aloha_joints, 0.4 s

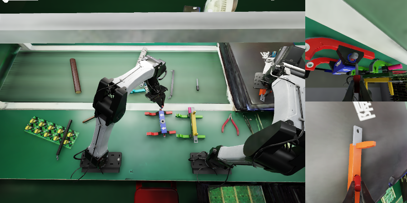R joints -28 90 78 -46 19 -19, 325 -502 208, 29 -51 -81, -31 -85 43, 10. L joints -35 132 110 -83 34 -67, 268 -28 86, -49 -33 -80, 59 -80 -4, 10. Camera 3 5 773, 38 2 -92, 1 -100 -2
[-0.607, 2.302, 1.919, -1.452, 0.587, -1.177, 0.11, -0.483, 1.570, 1.363, -0.810, 0.324, -0.335, 0.11]

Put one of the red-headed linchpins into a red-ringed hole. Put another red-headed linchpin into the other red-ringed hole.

[-0.608, 2.303, 1.920, -1.477, 0.589, -1.189, 0.00, -0.483, 1.570, 1.363, -0.806, 0.320, -0.335, 0.00]
